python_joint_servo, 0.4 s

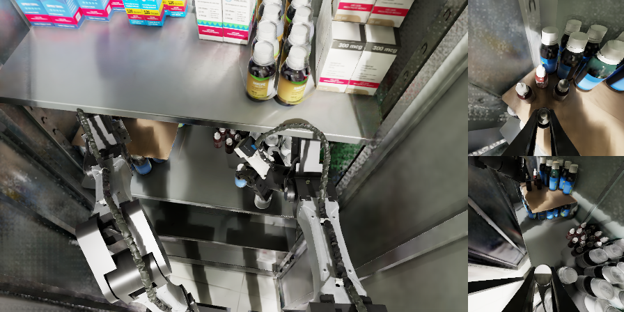R joints 6 81 59 -29 -47 -42, 334 31 190, 35 77 -53, 91 -41 1, 23. L joints 35 101 70 -2 -3 -1, 419 423 169, 66 52 -54, 61 -79 -2, 19. Camera -3 9 843, 50 7 -87, 14 -99 0
right.servo_j([0.110, 1.415, 1.034, -0.505, -0.818, -0.737])
right.gripper.move(0.023)
left.servo_j([0.606, 1.757, 1.223, -0.039, -0.057, -0.017])
left.gripper.move(0.019)

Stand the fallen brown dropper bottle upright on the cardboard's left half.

right.servo_j([0.110, 1.415, 1.038, -0.506, -0.827, -0.740])
right.gripper.move(0.015)
left.servo_j([0.605, 1.746, 1.222, 0.007, -0.057, -0.028])
left.gripper.move(0.011)
